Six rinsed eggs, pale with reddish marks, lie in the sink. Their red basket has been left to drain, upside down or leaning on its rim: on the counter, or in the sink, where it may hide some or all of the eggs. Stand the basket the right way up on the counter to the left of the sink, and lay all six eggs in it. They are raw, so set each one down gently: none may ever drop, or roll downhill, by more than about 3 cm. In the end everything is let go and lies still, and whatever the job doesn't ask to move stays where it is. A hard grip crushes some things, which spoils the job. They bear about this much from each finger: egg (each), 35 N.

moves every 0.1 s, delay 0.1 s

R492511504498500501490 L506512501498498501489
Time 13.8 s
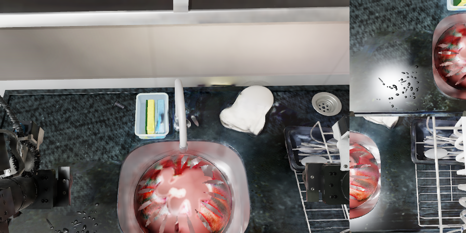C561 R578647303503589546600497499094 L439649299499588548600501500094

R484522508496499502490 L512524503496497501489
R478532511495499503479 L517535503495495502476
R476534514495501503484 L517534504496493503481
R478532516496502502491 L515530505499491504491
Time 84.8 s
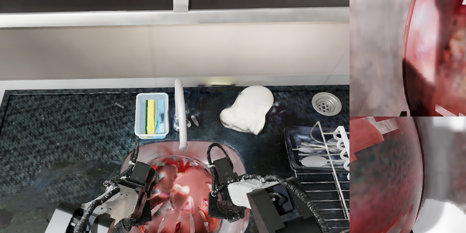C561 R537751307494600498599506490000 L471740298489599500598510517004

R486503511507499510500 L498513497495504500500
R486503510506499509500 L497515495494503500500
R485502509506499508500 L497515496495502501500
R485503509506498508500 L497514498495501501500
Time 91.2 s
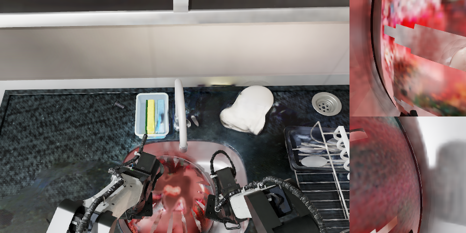C561 R532754308480597511596522480000 L470735301482598498598518502003

R530516475492507491500 L541507499504512488500
R533517473491507489500 L543508499504510485500
R530515475490507488500 L540510502504507482500
R528513476490506487500 L537511505505505479500
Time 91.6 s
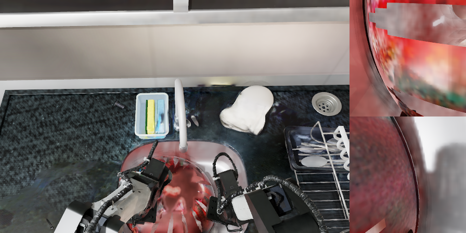C561 R533756307480597510595522479000 L472735299476597499597524493003

R526511478490506487500 L534512508506503478500
R524509479490505487500 L533513507506502477500
R521508481490505487500 L531513507505500476500
R519506483491505488500 L530513507505500475500
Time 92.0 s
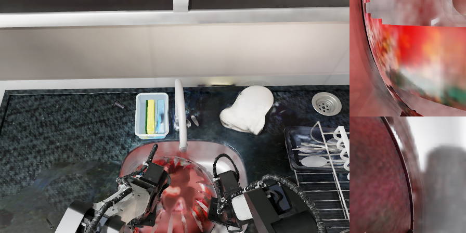C561 R535758306483598509596518477000 L471738298477597501597523491003

R517506483491505488500 L529512508505499475500
R516505483492504488500 L529511508505499476500
R514505484492503489500 L531509509505499477500
R513505485493503489500 L531509510505499478500
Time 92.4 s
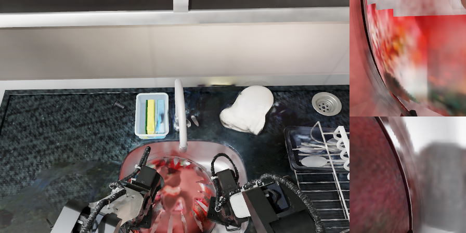C561 R535758306486599506596515475000 L469741297481598501598519493002

R512505486494503491500 L531510510505497479500
R510505488495503493500 L531511510504496481500
R508504491496503495500 L531512511504494483505
R505502492496502498500 L532512512503492485505
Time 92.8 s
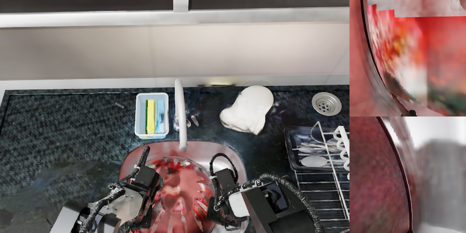C561 R535758305487599505596514475000 L470741297482598501598518494002

R503501494497502500500 L532513513503491486505
R500501496497502503500 L533512514503491487505
R497500497497502504500 L532509514503492485500
R494500498497502505500 L531506515504493484500
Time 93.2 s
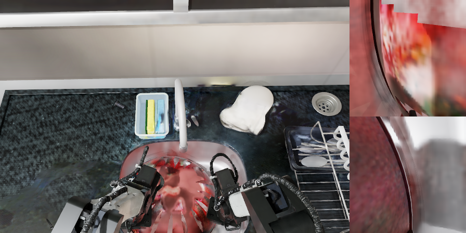C561 R535758305486599505596514475000 L469742297479598499598521501002

R493500499498501505500 L531504516505494483500
R490499500498501506500 L530502516505494482500
R487498501498501507500 L528501516505494482500
R485497502498500508500 L527499516505494482500
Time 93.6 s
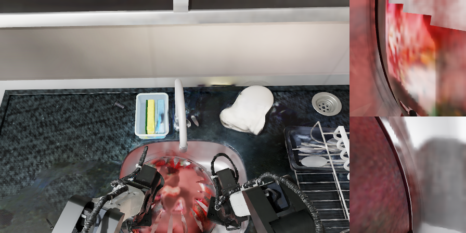C561 R535758305485599504595515474000 L468743297479598498598521504002

R485497502499500508500 L527500516505495482500
R485497502499500508500 L527499516505496483500
R486497503499500508500 L527499516505496483500
R486497503499500508500 L527499516505497483500
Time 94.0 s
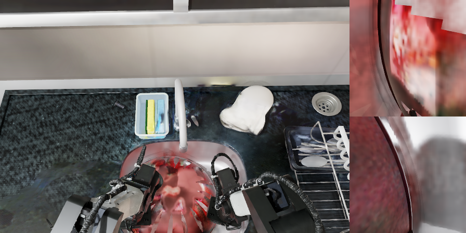C561 R535758305485599504595516474000 L468743297480598498598520507002

R486497502499500507500 L527499516505497483500
R486497503499500507500 L527499516505497484500
R486496503500500507500 L527499516505498484500
R486497503500500507500 L527499515505498484500
R481494506501499508500 L520495512504497487500
R476492509503498510500 L513490508503497490500
R472489513504497511500 L508486505502497492500
R468487515505497513500 L504482503502496494500
R465485518506496514500 L503477501501496495500
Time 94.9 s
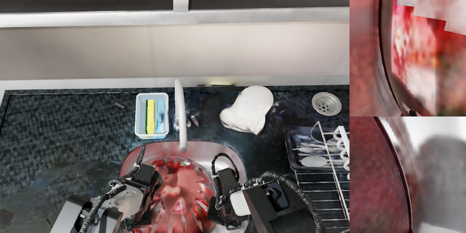C561 R535758305484599503595516473000 L468742297481598498598520507002

R462483520507495515500 L501474499500496496500
R463483522508495514500 L502474500500496495500
R464483523509496514500 L503474501500495495500
R467483523509497513500 L503473503501495494500
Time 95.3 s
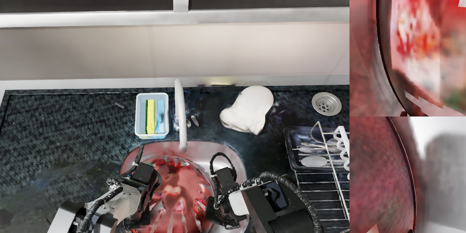C561 R532758305480598502595519475000 L468738295481598496598519507003

R469483522509497513500 L503473505502495494500
R471484522509498512500 L503476505503495494500
R475484522508498511500 L504481506503495494500
R479485520508499509500 L504485506503496495500
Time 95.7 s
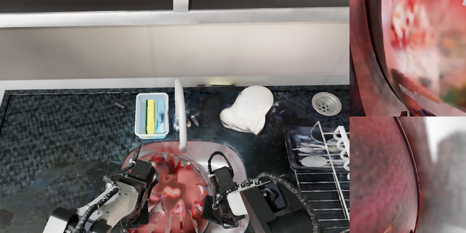C561 R528757306475597504594525477000 L468734295483598494598518509003

R483486517507499507500 L504487507503496495500
R484487516506499507500 L504488508504496495500
R484487516507499507500 L504488509504496495500
R484486516507499507500 L504488509504496496500
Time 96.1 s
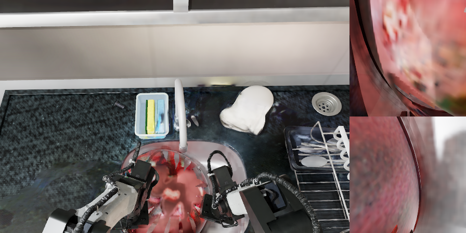C561 R528756307474596504594527477000 L468733294484598494598517509003

R483486516507499508500 L503489508504497497500
R483486517507499508500 L502492505502498498500
R483486516507499508500 L501497501
R483485517507499508500
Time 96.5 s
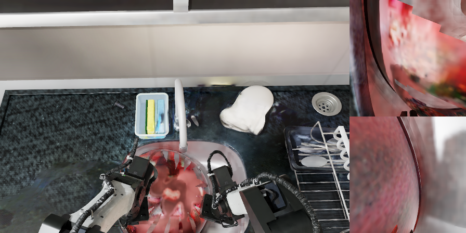C561 R528756307474596504594527477000 L469730296487599497598513512003

R483485517507499508500
R482485517507499509500
R482485517507499509500
R482485517507499509500
R482485517507499509500
R482484518507499509500
R482484517507499509500
R481484518507499510500
R481484518507499510500
R481484518507499510500
R481484518507499510500
R481484518508499510500
R480484518508499510500
R480483519508499511500
R480483519508499511500
R480483519508499511500
R480483519508499511500
R480483519508499511500
R480483519508499511500
R479483519508499511500
R479483519508499512500
R479482520508498512500
R479482520508498512500
R479482520508498512500
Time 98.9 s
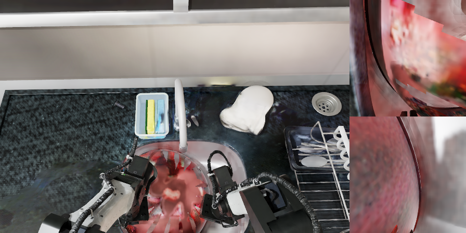C561 R528756307474596504594527477000 L469730296487599496598513512003

R479482520508498512500
R479482520508498512500
R478482520508498511500
R478482520508498511500
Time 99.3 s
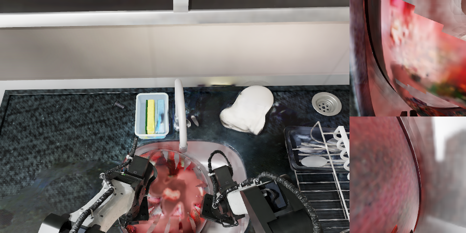C561 R528756307473596504593527477000 L469730296487599496598513512003

R478482520508498511500
R478482520508498511500
R478483520508498512500
R478482520508498512500
R478482520509498512500
R477483520509498512500
R477482520509498512500
R477482521509498512500
R477482521509498512500
R477482521509498512500
R477482521509498512500
R477482521509498512500
R477482521509498512500
R477482521509498512500
R476482521509498513500
R476482521509498513500
R476482521509498513500
R476482521509498513500
R476482521509498513500
R476482521509498513500
R476482522509498513500
R476482521509498513500
R476482521509498513500
R475482522509498513500
R475482522509498513500
R475482521509498513500
R475482521509498513500
R476482522509498513500
R475482522509498513500
R475482521509498513500
R476482522509498513500
R476482522509498513500
R475482521509498513500 L500497500
R475482522509498513500 L500493501
R475482522509498514500 L500485502
R474482522509498514500 L500477502
R474482522510498515500 L499469501
R473482523510498515500 L499465499
R473482523510498515500 L498469497
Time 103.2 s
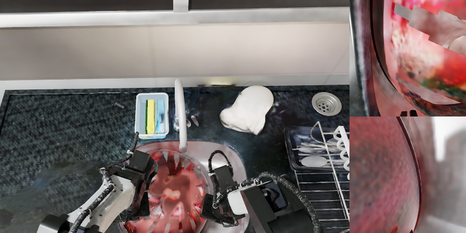C561 R528756307473596504593528477000 L470727298487599496598513512003

R472482523510498516500 L497470496
R472482523510498516500 L497473495
R472482523511498516500 L497474496
R472482523511497516500 L498478497
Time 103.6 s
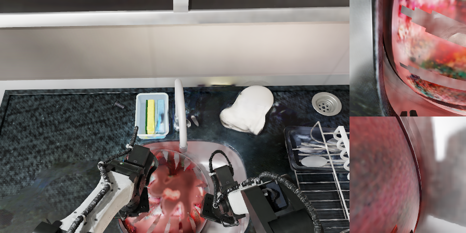C561 R528756307472596504593528476000 L470720299487599496598514512003

R471482523511497517500 L497479496
R470481524512497518500 L497480496
R470481524512497517500 L498481497
R469481524512497518500 L498483498
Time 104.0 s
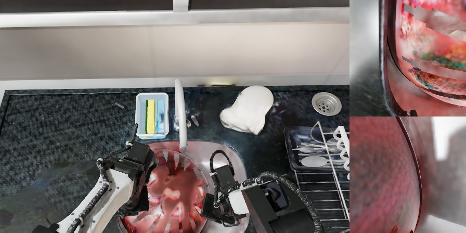C561 R528756307471596504592529476000 L470717299487599495598514512003

R468481525512497519500 L498486498
R467481525513497519500 L498488497
R466481525513497520500 L498488498
R465480526514497520500 L498490499
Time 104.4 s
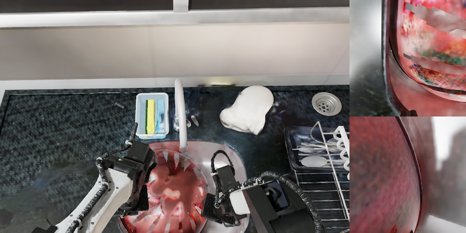C561 R528756307469595504592531475000 L470715299487599495598514512003

R464480526514496520500 L498494499
R464480526514496521500 L499498500
R463479527514496521500
R462479527514496521500
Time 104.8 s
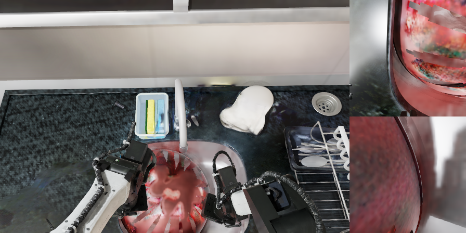C561 R528756307467594505591533474000 L470713299487599496598513513003

R462479527515495521500
R461479527515495521500
R461479528515495521500
R461479528515495521500
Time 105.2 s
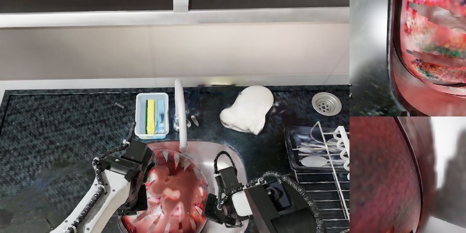C561 R528756307466594505590534473000 L470713299487599496598513512003

R461479528515494521500
R461478528515494521500
R461478528515494520500
R461478528515494520500
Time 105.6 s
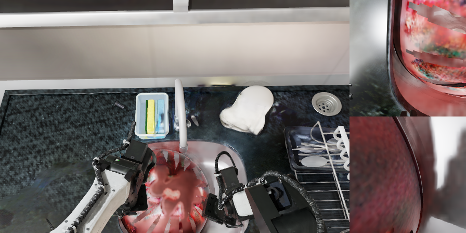C561 R528756307465593505589535473000 L470713299487599496598513512003

R461478528515494520500
R461478528515494520500
R461478528515494520500
R461478528515494520500
R461478528515494520500
R461479528515494520500
R461478528515494520500
R461478528515494520500
R461478528515494520500
R461478528515494520500
R461478528515494520500
R461478528515494520500
R461478528515494520500
R463480526514495518500
R465481524513495517500
R469484522512496515500
R472486520510496514500
R474487518510496513500
R476488517509497512500
R478489515508497511500
R478489515508497511500
R478490515508497511500
R478491515508497511500
R478492515508497511500
R478493515508497511500
R478494515508497511500
R478495516508497511500
R478495515508497511500
R477494516508497511500
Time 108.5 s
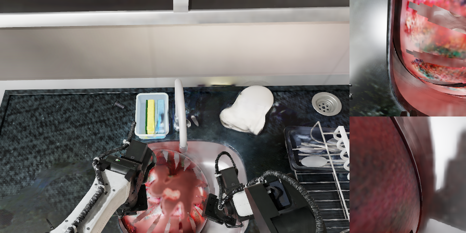C561 R528757307465593505589535472000 L470713299487599496598513512003

R477493516508497511500
R477492516508497511500
R477492516508497511500
R477492516508497511500
R477492516508497511500
R477492515508497511500
R477491516508497511500
R477491516508497511500
R477491516508497511500
R477491515508497511500
R477491515508497511500
R477491515508497511500
R482493512507497508500 L500501500
R487495509506498505500 L500502501
R491496506505498503500 L499504502500501499500
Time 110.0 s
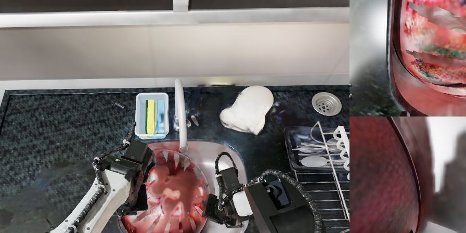C561 R528757307465593505589535472000 L470713299487599496598513512003

R495497503504499501500 L499506502
R499498502503499498500 L499509503500503499500
R503498500503500496500 L499511503500504499500
R506498500503500493500 L499513504499505499500
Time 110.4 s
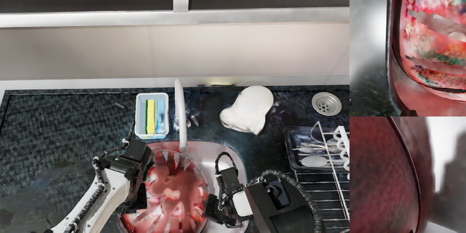C561 R528757307465593505589535472000 L469714300487599497599513511003

R510498499503500491500 L498515503498505499500
R513497498503501490500 L498516502498506499500
R516496497502501489500 L498516503499506499500
R519495497502502487500 L499515503499506499500
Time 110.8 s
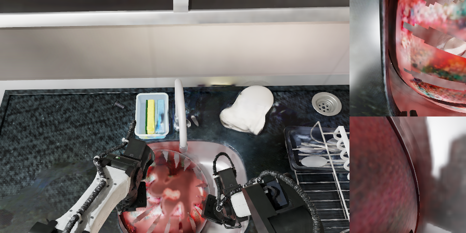C561 R528758307468594506591533474000 L469718303488599497599513507003

R522495496502502486500 L498516502498506499500
R525494495501503485500 L498517501498506499500
R527493494501503484500 L498515501498506499500
R529493492500504482500 L499513500499505499500
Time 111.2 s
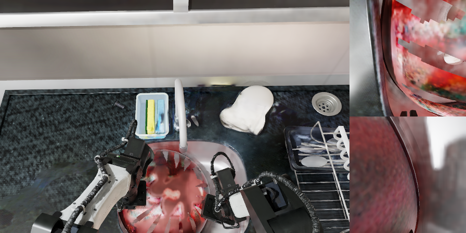C561 R528757308471595508592530475000 L468722305488599498599512503003

R531494489499504481500 L499512499498504499500
R533495486498504481500 L499510497498504499500
R534495484497505480500 L499509496498503499500
R535495483496505480500 L499507496
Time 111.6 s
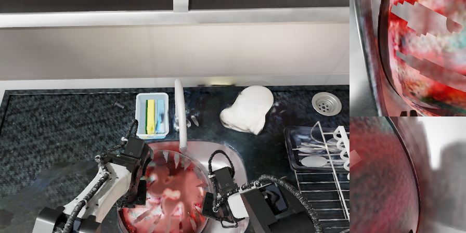C561 R529756310477596513594526477000 L468724306488599498599512499003

R535494481496505479500 L500506494
R535493481496505479500 L499506493
R535491482496505479500 L499506492
R535494482496505481500 L499505492
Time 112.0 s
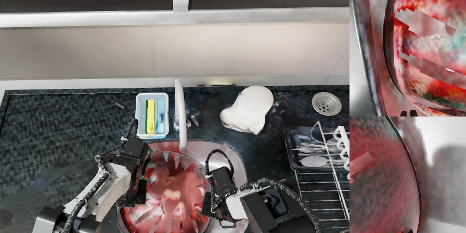C561 R531754311484597516596519477000 L468725307489599499599511498003

R534496482495505483500 L499505492497500499500
R533498482495505484500 L500504493
R532498481494505485500 L501503495
R532498481494505485500 L502501497
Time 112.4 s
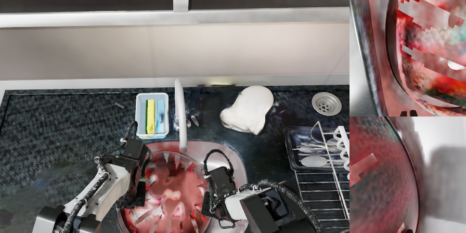C561 R531753311487598517596517478000 L467725306488599498599512497003

R531498481494505486500
R529499482495505487500
R526502482494504488500
R522505482494503490500
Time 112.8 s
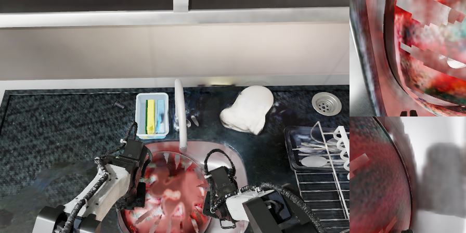C561 R534751310492598517596512476000 L468726305489599497599511497003

R516505486495502493500
R510503491497501496500
R505502496
hold
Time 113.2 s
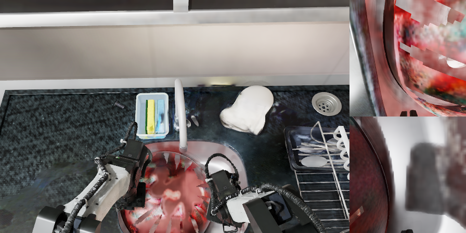C561 R538752306500599513596504474000 L468726305489599497599511497003

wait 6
L502503505501502499500
L505506509503503498500
L507509513504504497500
L509509517506504496500
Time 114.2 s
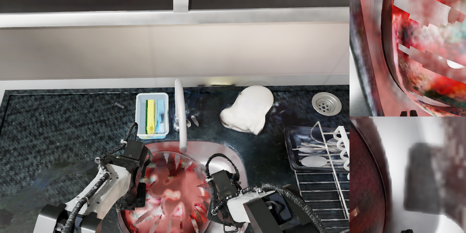C561 R539752306500599513596503473000 L468727305489599496599511497003

L509509517506504496500
L508509517506503496500
L507509515506503496500
L506510513505502497500
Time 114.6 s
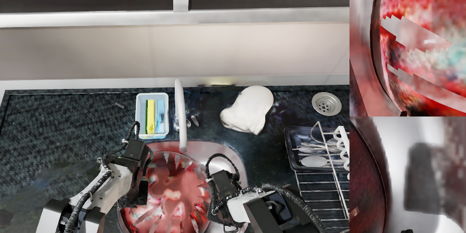C561 R539752306500599513596503473000 L470730309492600500600508495003

L505511511504502497500
L506514511504501497500
L507516512505501497500
L508516513505501496500
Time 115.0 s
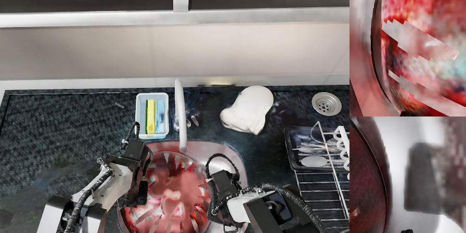C561 R539752306500599512596503473000 L469732309491600499599509495003

L510516513506501495500
R500500500 L512516514506501494500
L513516515507501493500
L515516516507501493500
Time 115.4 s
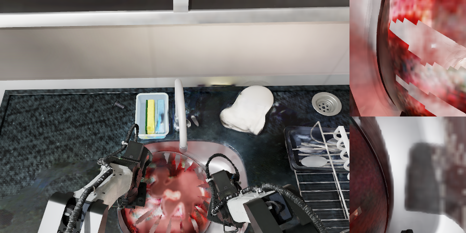C561 R539752306500599512596503473000 L467735308488599498599512495003

R500499500 L516516517508501492500
L518516518508501492500
R500498501 L519516519509501491500
R500498501 L520516520509501491500
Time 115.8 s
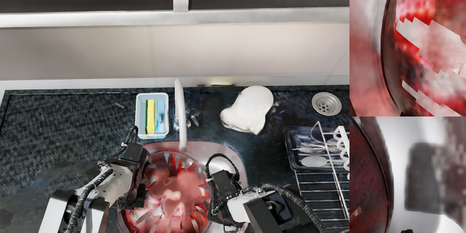C561 R539752306500599512596503473000 L466736308486599497599514496003

R500497501 L522516520509501490500
R500497501 L523515521510501490500
R500496501 L524515521510501489500
R500496501 L524514521510500489500
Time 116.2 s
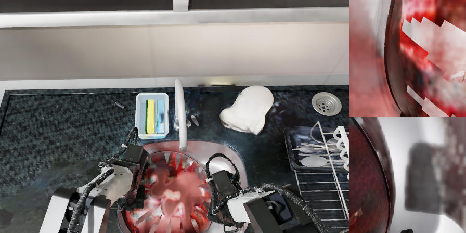C561 R539752306500599512596503473000 L465739308486599498599514496003

R499496501 L521507519509500491500
R499496501 L517503515508500493500
R499496501 L515502515508500494500
R499496501 L515502515508500494500
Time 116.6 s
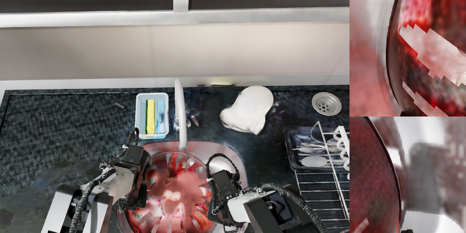C561 R539752306500599512596503473000 L467741309489599499599511496003

R500496501 L515501515507501494500
R500498500 L514500515507501495500
L510500514506500497500
L505499512505500498500
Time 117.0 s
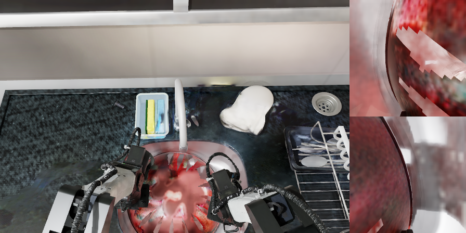C561 R538751307500599513596504473000 L470742310493600501600507496003

L505499512505500498500
L504499512505500498500
L504499511505500499500
L504499511505500499500
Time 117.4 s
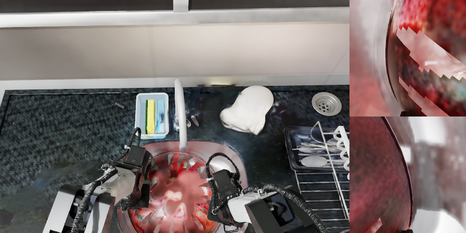C561 R539751306500599513596504473000 L470742310493600501600507496003

L503498511505500499500
R500495501500499499500 L501490508504503496500
R500490502 L499482505503506493500
R500485503500497498500 L498475504502510492500
R499481505501496498500 L498469503501513491500
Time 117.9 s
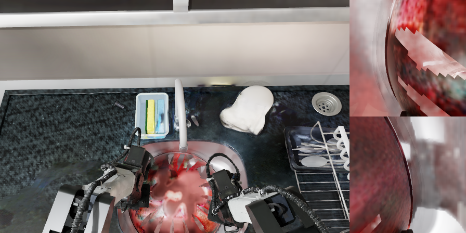C561 R539750305500599511596503473000 L471742310496600502600504494003

R498481507501496498500 L503466511501518494500
R498481507501495498500 L505466519501522497500
R500481506501495497500 L507467527501522500500
R501481505501494497500 L508471532501521501500
